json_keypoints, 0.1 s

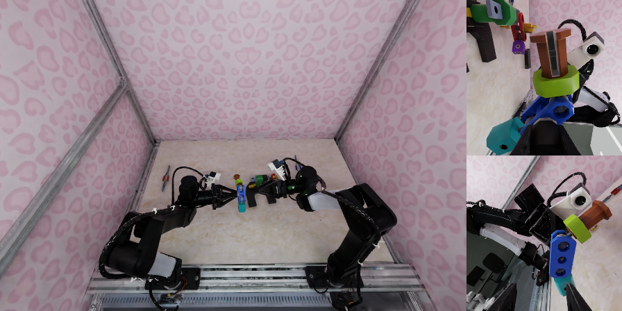R 268 -36 197, -13 99 1, 64 9 -76, 46. L 263 70 176, 17 -98 -11, 2 -11 99, 25. Camera -133 67 872, 66 0 -75, -1 -100 -1
{"right": {"points": [283.9, -155.4, 195.2, 247.5, -39.5, 221.8, 289.4, -33.4, 171.6]}, "left": {"points": [242.2, 187.6, 189.3, 263.3, 67.7, 198.4, 262.5, 72.5, 154.0]}}

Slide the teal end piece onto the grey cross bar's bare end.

{"right": {"points": [284.0, -155.4, 194.9, 247.6, -39.4, 221.5, 289.4, -33.4, 171.2]}, "left": {"points": [237.8, 178.1, 199.6, 254.7, 59.1, 206.4, 254.8, 59.6, 186.4]}}
